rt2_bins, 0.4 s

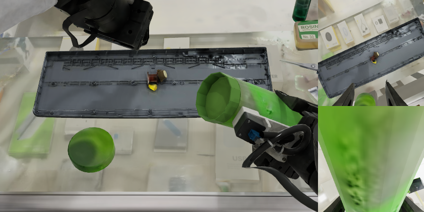R 282 -140 86, 86 40 -33, 50 -50 71, 72. L 384 76 172, 41 -19 -89, -42 -91 0, 44. Camera -110 -21 694, 56 7 -82, 3 -100 -7

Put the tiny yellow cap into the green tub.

0 128 128 128 128 128 128 85 128 115 93 123 122 173 156
